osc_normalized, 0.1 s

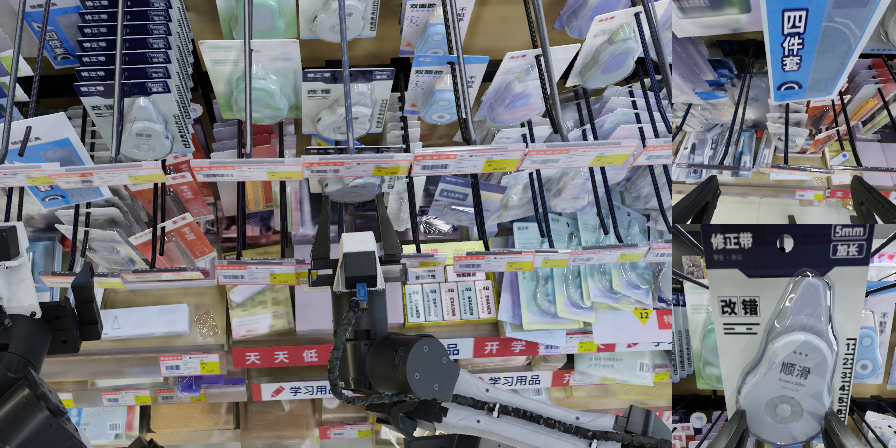R 239 -56 454, 95 -1 31, -2 -100 2, 50. L 193 276 411, 83 1 -56, 0 -100 -1, 93. Camera -83 -15 1213, 36 -3 -93, -8 -100 0

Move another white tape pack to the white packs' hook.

[0.013, 0.000, -0.005, -0.005, 0.001, -0.006, 0.28, 0.000, 0.000, 0.000, 0.000, 0.000, 0.000, -1.00]
